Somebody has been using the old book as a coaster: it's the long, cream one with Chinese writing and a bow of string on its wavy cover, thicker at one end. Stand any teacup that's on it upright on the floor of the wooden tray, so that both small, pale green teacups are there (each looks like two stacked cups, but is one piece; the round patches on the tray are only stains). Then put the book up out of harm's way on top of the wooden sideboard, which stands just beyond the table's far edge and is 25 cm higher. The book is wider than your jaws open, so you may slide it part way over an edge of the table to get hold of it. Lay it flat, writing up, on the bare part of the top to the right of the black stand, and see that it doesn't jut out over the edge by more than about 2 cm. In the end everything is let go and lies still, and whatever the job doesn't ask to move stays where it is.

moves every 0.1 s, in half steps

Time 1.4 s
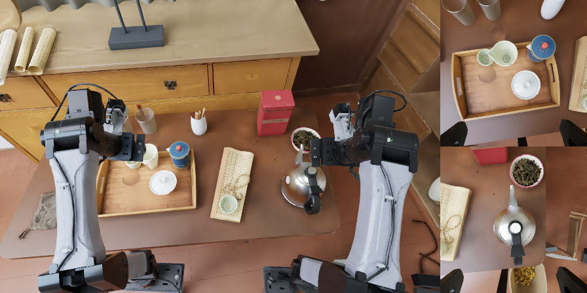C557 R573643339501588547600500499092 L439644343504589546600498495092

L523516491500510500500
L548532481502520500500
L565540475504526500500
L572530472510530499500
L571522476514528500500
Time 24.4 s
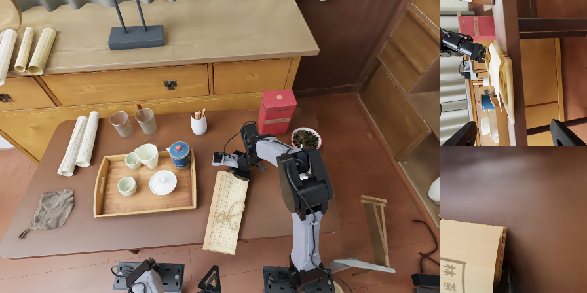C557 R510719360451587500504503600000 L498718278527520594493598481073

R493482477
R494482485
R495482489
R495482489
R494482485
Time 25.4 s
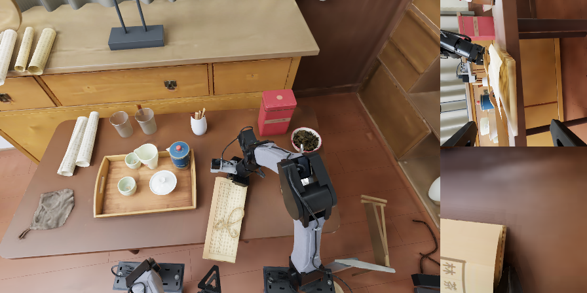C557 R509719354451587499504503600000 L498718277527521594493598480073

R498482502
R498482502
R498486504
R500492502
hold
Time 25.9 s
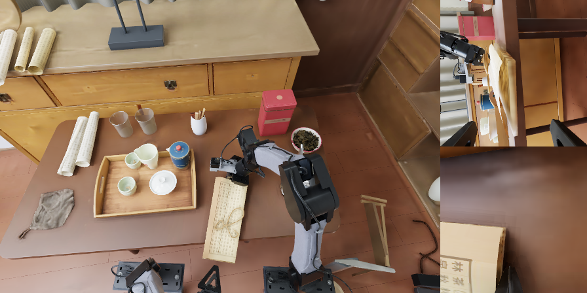C557 R508716355451587501505501600000 L498718277527521594493598480073

hold
hold
hold
R502484514 L502504522500502500495
R505468527 L505508545500504500495
R509438531 L508506555502506500494
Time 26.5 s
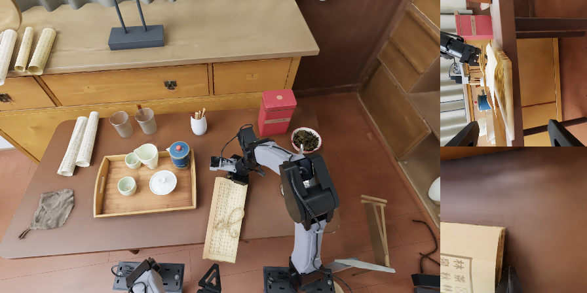C557 R508715355452588501505502600000 L499719279526522594494598479069

R511418529 L514502556502506500500
R518416516 L526498539498510496500
R538416502498510500500 L533496532497512492500
R551414498498522500500 L534492534497512492500
R551428496498526498500 L529490529499510492500
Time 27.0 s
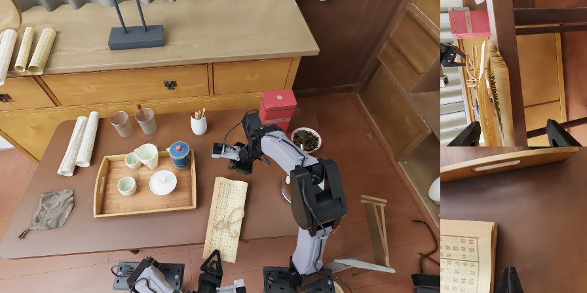C557 R511698359451587506510499599000 L499721291524522594490597479066

R557434494496534498500 L530488523501510492493
R562442489492538497500 L530488517501510490493
R562452489490536497500 L529486513501510490500
R568452485490540497500 L523484509501510490463
R568452483490540497500 L520482502501508490464
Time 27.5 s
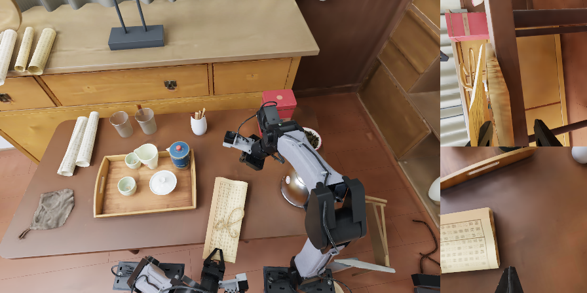C557 R520685358454587517531498595000 L501721294526522594489597480033

R564456483490538497500 L516482500503508490481
R566452483490540497500 L512492499497502490500
R568450483490542497500 L512492499497502488500
R564452489492538497500 L512492499497502488500
R565444491496540498500 L510488499497502490486
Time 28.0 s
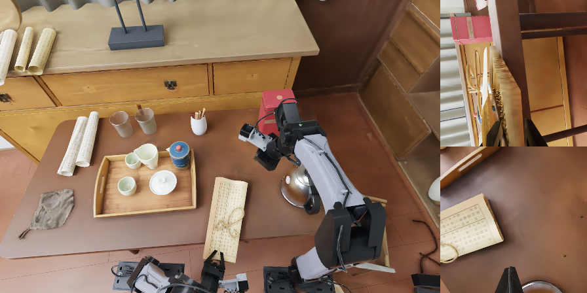C557 R530677354459588523550501586000 L501721294527522594489598481024

R567434491498542498500 L508482499499502492486
R563438493498538498500 L504486498498500496491
R567436491500542498500 L496486500496496502484
R570438488498544498500 L492476499496496504485
R560452489498538498500 L490480499494496503486
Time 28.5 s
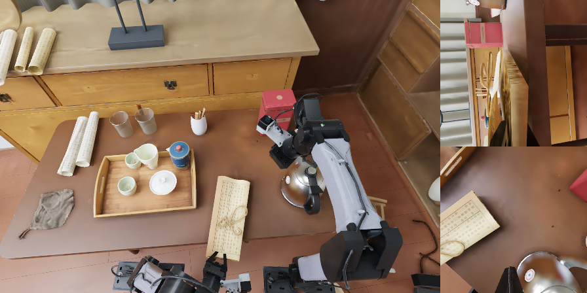C557 R542665351467589532571501570000 L504714294533516593496599484013

R562448487500542498500 L488464501491494507488
R564448485500546498500 L484448502493494509489
R575444480500552498500 L481426506494494513489
R579440479502556498500 L481414512498496514490
R558456484502542500500 L481438512502496516490
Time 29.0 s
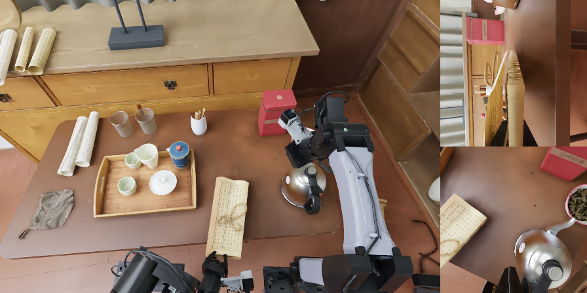C557 R553656346477589540588501548000 L504703294531524592501597475011

R558460482502542500500 L483434526510500519490
R565458481500546500500 L488430537514502522490
R577450478502552498500 L491426543514502518490
R581442475504556496500 L497434542515506514490
R580444469504556496500 L504450535519508514490
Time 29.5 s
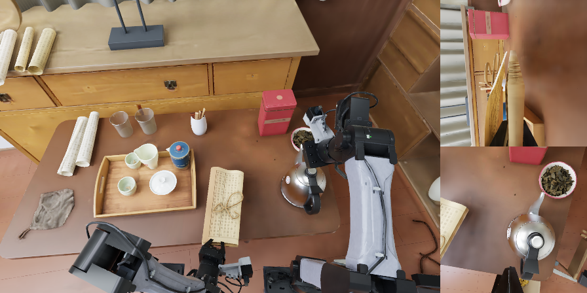C557 R564649342489589545598501522000 L502693301527528592497596472011

R582446467502558498500 L508456533519508512490
R561462479500542498500 L513454530519506508490
R537476490500526498500 L513452530518504504490
R518490498500512498500 L513448532518504500490
R516492502500508498500 L510448533516502500490
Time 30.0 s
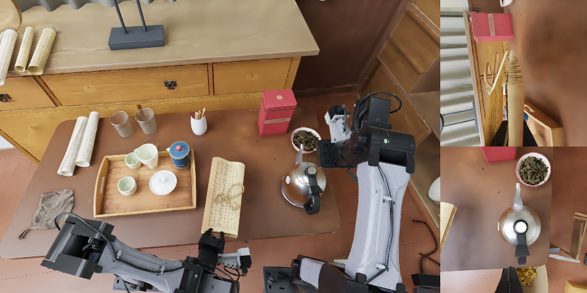C557 R571645338497589546600502503000 L501689307529526592490596475011

R516490504502506496500 L512446538514502498490
R515490506502506496500 L516444536512500497490
R513490506502504496500 L515456526511502495490
R509492507 L518458520509502495490
R506498505 L514462518505502492490
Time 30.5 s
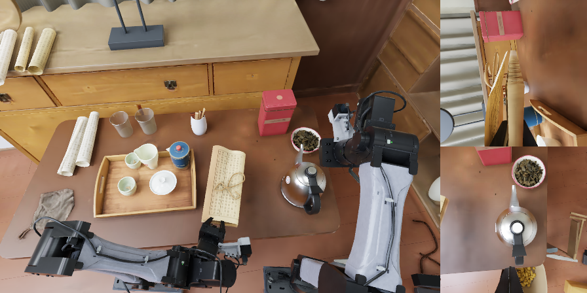C557 R572643338500588548600500501000 L502683313529523593487597480011

R504504504 L512462519503500490490
R502506504 L512464517503500488490
R502506504 L512466515503500488490
R500504504 L513470513503500488490
L511468513504500486490
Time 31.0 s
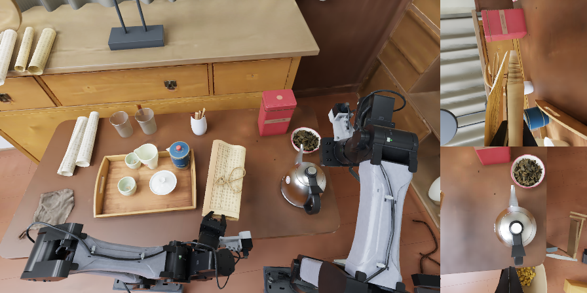C557 R573643339500588547600500500000 L502680316528523593485597481011

L511468513502500486490
L509470509502500484490
L509474505502500484490
L512476501502502484490
L510478501502500484490
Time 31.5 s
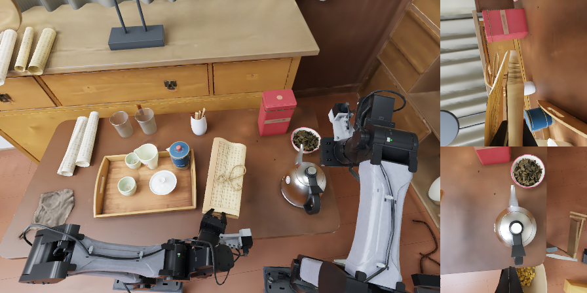C557 R573643339500588547600500500000 L503679317529523593485597481011

L508478501502500484490
L508478501502498484490
L506480501502498484490
L506484501501498488490
L504488502501498492490
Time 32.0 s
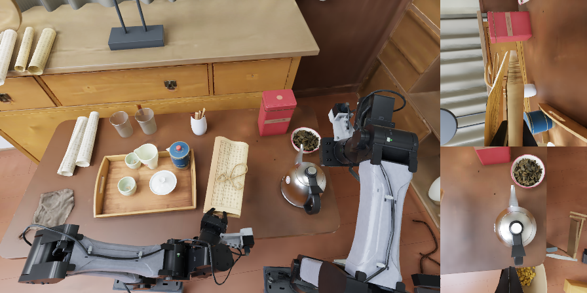C557 R573643339500588547600500500000 L504678317530521593490598481011

L500492502
L500494502
L498496502
L498496502
hold
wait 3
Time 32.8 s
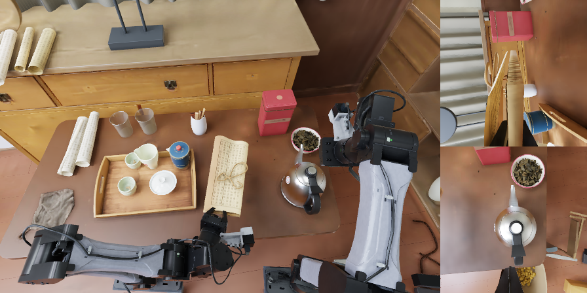C557 R573643339500588547600500500000 L504677318530520593491598482011

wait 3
L496470534506498499490
L490440567510494497490
L488414593517492494490
L499400595519500494490
L515396596521508494490
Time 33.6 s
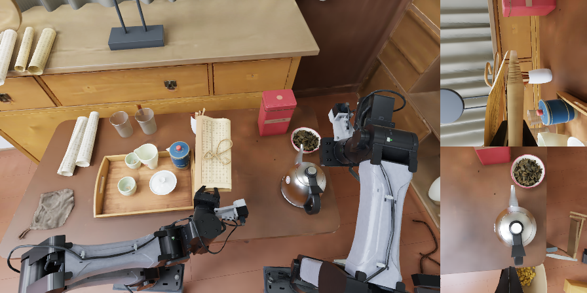C557 R573643339500588547600500500000 L496669332516515598494599486011

L523394601523512493490
L528414594519514496490
L533434582516518498490
L534440574514520498490
L539454551512522497490
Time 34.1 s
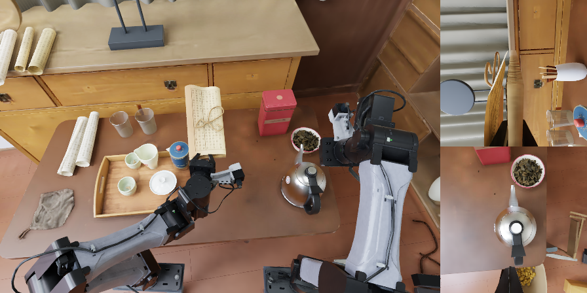C557 R573643339500588547600500500000 L491655353508506599496600494011

L534456554511520495490
L531456562511518495490
L523452579511514495490
L525458561511516495490
L528458559511516493490
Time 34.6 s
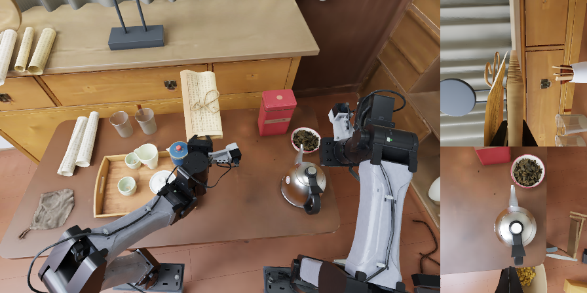C557 R573643339500588547600500500000 L489651366505506600496600495011

L529460566511516495490
L523458583513514495490
L523462565513514495490
L525464563513516495490
L526462569513516495490
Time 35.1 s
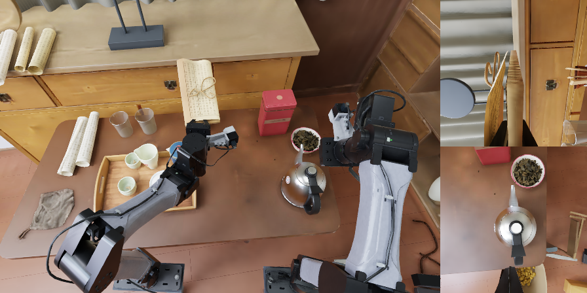C557 R573643339500588547600500500000 L487648379503505600496600495011

L523458585515514494490
L521464567515514496490
L523468565515516496490
L524468571512516497490
L520466589513516495490
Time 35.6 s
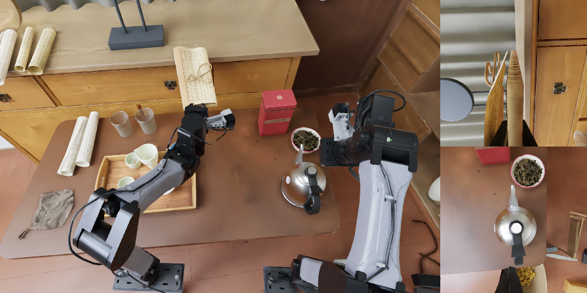C557 R573643339500588547600500500000 L484646394500504600497600496011

L523470567512516497490
L521478567510518497490
L524486571510520499490
L522486591508520499490
L523490567508518499490
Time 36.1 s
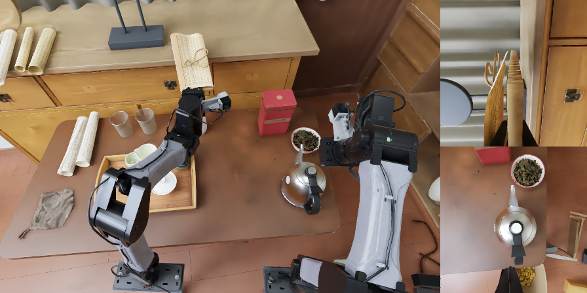C557 R573643339500588547600500500000 L481644409499501600499600499011

L523494565506520501490
L524498569506520501490
L522500589506520501490
L522506569504518500490
L521510567502518502490
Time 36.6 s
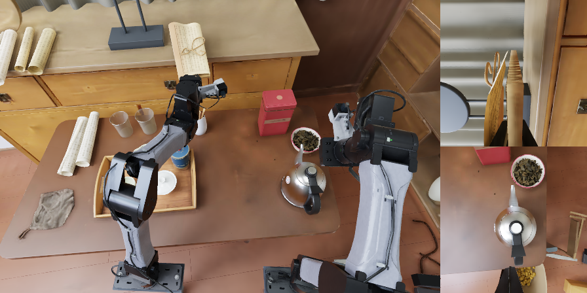C557 R573643339500588547600500500000 L478643421499499600500600501011

L522510571502518502490
L520506589504520502490
L521510567502518502490
L521520567500518502490
L524526573500518502490
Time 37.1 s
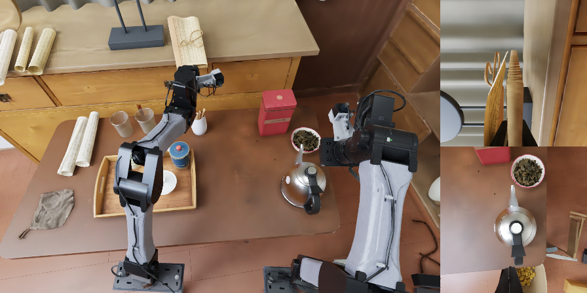C557 R573643339500588547600500500000 L476644435499500600500600500011

L527524584502518502490
L525538581500518502490
L526546569500518504490
L530546560500518502490
L533544548500518502490
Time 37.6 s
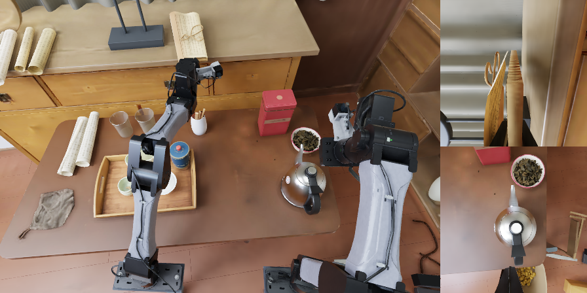C557 R573643339500588547600500500000 L475648449499500600500600500011

L534538538500518502490
L533532530502518502490
L531528526504516502490
L530526521504516502490
L528528517504516502490
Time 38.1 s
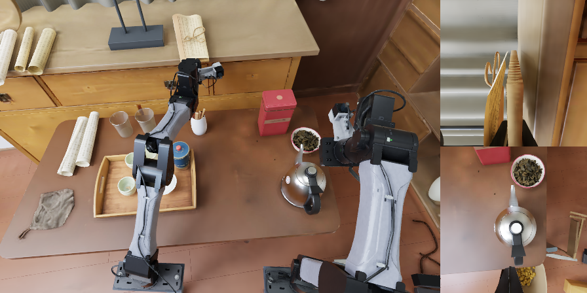C557 R573643339500588547600500500000 L476652453500501600499600499011

L529530513504516502490
L527530511504516500490
L527528509504516500490
L527524509506516501490
L527524509506516501490
L527524507506516501490
L527524507506516501490
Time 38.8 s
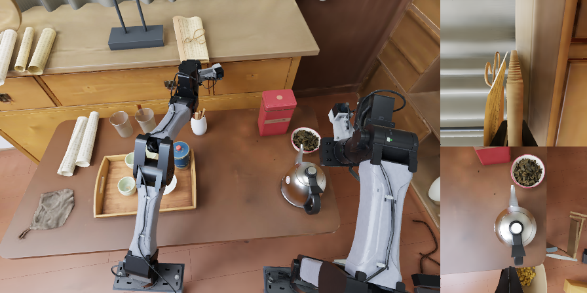C557 R573643339500588547600500500000 L476654453501501600499600499011

L527524507506516501490
L525522507504514502490
L522516504502512502490
L514508502502508502490
L510506499
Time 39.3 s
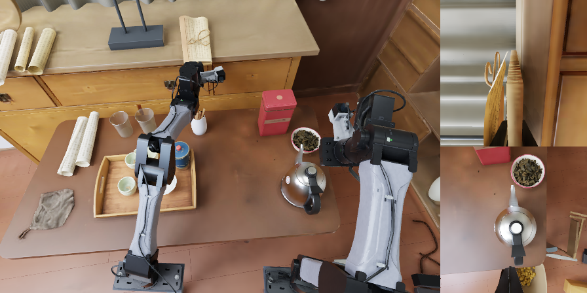C557 R573643339500588547600500500000 L479656454507499600499600501011

L504504498
hold
hold
hold
L500502500498498500517
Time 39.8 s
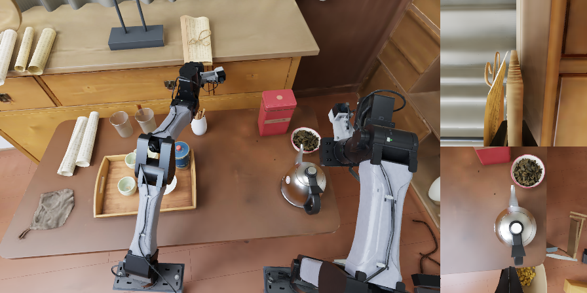C557 R573643339500588547600500500000 L479656454508498600499600502011

L500504500498498500517
L500504500498498500514
L500508500
L498512502
L498512502
L499512490
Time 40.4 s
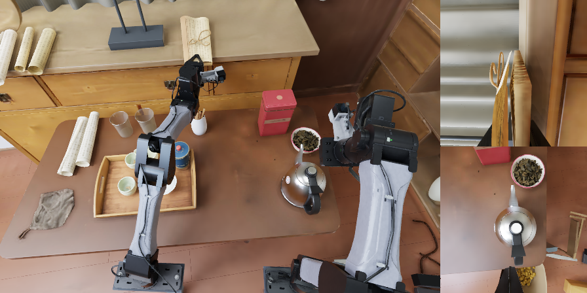C557 R573643339500588547600500500000 L479655454508497600499600503027

L502512478
L498510462
L494486443
L495486435
L497484433
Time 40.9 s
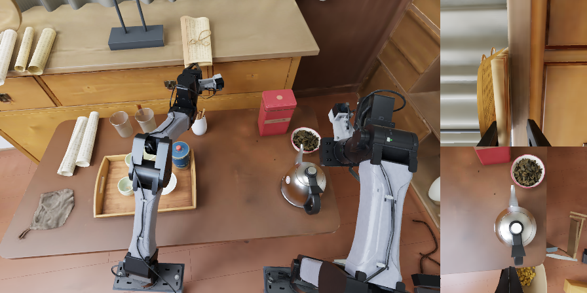C557 R573643339500588547600500500000 L477659447507499600498600501028

L503482452500500498473
L507480471500500496473
L510490485498500498490
L510494487496500498494
L510494487496500498495
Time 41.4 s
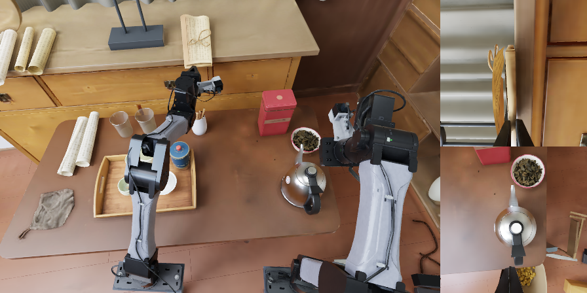C557 R573643339500588547600500500000 L477658444507498600498600503007

L510494487496500498495
L508494503
L506494519
L502494540
L500494554
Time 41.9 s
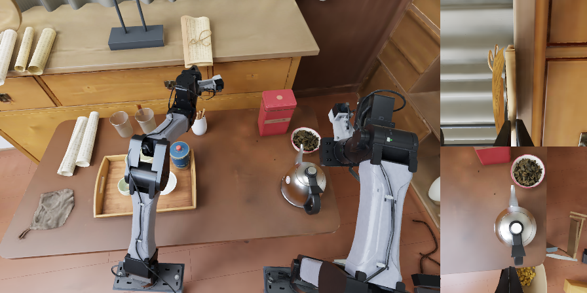C557 R573643339500588547600500500000 L478657445507501600498600499007

L500496550
L495498546
L489498543
L487498543
L488498539
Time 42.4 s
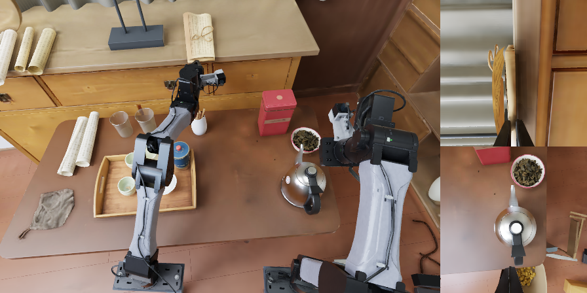C557 R573643339500588547600500500000 L479657452507501600498600499007

L486498533
L484498532
L482498532
L480498534
L481498530
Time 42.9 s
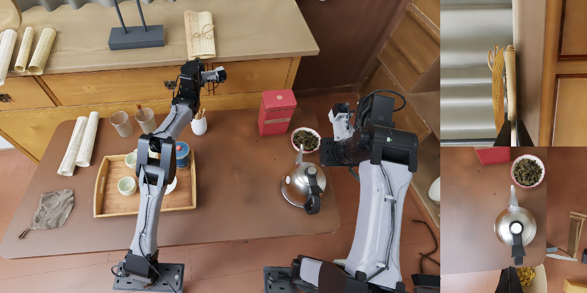C557 R573643339500588547600500500000 L480657455507501600498600499007

L479500522
L482500516506502499495
L482500516506502499495
L482500516506502499495
L482500516506500499495
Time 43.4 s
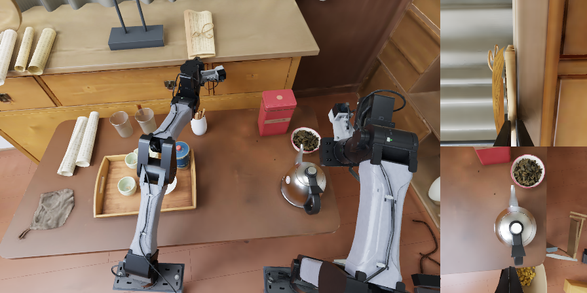C557 R573643339500588547600500500000 L479657457507501600498600499007

L483498512
L487498507
L489498505
L489498505
L489498505
L489498505
L489498507
L489498505
L489498505
L489498505
L489498505
L489498507
L494498503504500498514
L500498500504500498507
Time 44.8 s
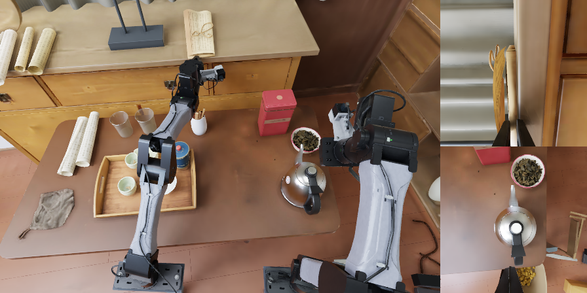C557 R573643339500588547600500500000 L479656457507500600498600500012

L500500500502500498522
L500508500500500500514
L498512500498500500510
L498520502
L498522502
L498522502
L499520490496500500506
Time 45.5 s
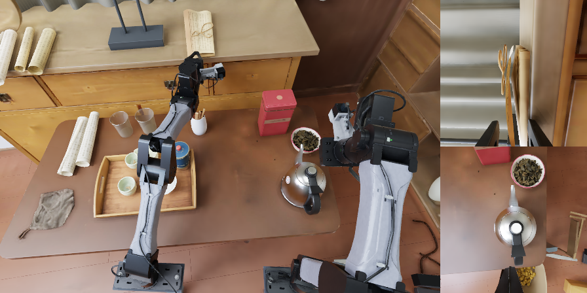C557 R573643339500588547600500500000 L479654457508496600499600504031

L500518480496500500506
L503510452494500501514
L506474428496500500511
L508414428510498497506
L507358422523498494511
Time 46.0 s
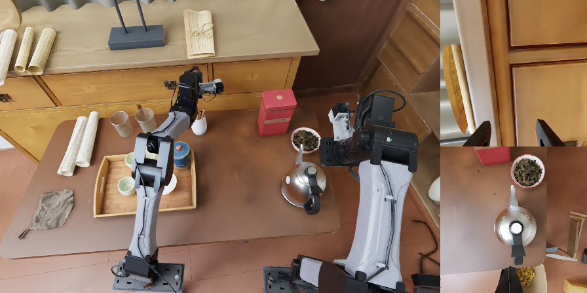C557 R573643339500588547600500500000 L477666450507509599496600491048

L513364441525500493511
L516394429517500494506
L517424438511500495500
L511438421499500490511
L506426412494500485511
